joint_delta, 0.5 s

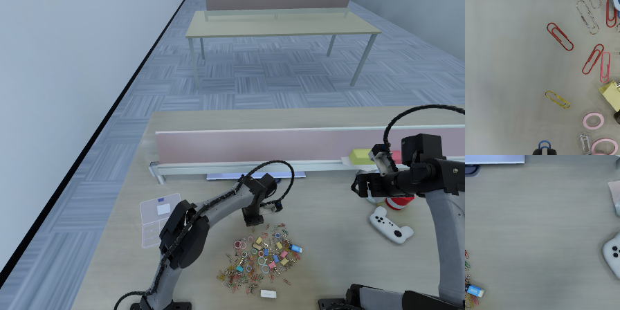R joints -13 76 98 -84 -6 -11, 272 -352 308, 48 0 -88, 0 -100 0, 93. L joints -47 122 101 -65 0 32, 289 -7 67, 4 -6 -100, -98 -18 -3, 5. Camera -70 63 839, 68 0 -73, -2 -100 -2

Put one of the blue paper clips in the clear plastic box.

L712266210640492691495
